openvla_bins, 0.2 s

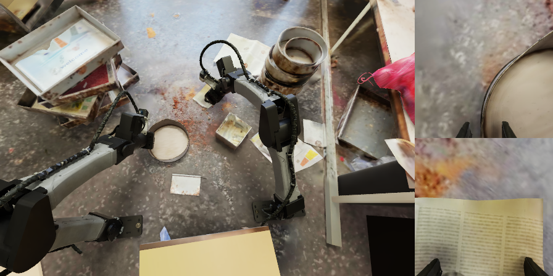R 19 -212 831, -43 2 90, 59 -74 31, 76. L -250 -6 718, 3 -14 99, 99 13 -2, 30. Camera 714, 3 -36 -93

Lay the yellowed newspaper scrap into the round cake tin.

128 128 128 128 128 128 157 128 128 128 129 128 128 40
